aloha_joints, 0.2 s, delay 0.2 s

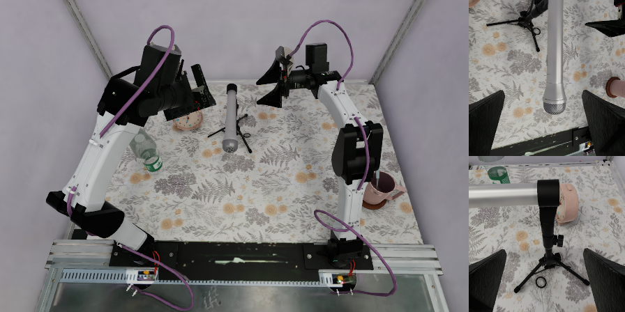R joints 9 123 112 -25 -79 -34, 467 -63 254, -1 99 -11, 100 0 -2, 81. L joints -31 88 117 -69 -5 -39, 309 110 370, 70 -31 -64, 0 -90 44, 82. Camera -183 -4 945, 51 3 -86, 2 -100 -2
[-0.534, 1.538, 2.048, -1.210, -0.080, -0.685, 0.97, 0.162, 2.149, 1.958, -0.431, -1.379, -0.586, 0.96]

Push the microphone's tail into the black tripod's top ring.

[-0.542, 1.533, 2.055, -1.288, -0.049, -0.679, 0.96, 0.152, 2.102, 1.939, -0.418, -1.342, -0.575, 0.97]
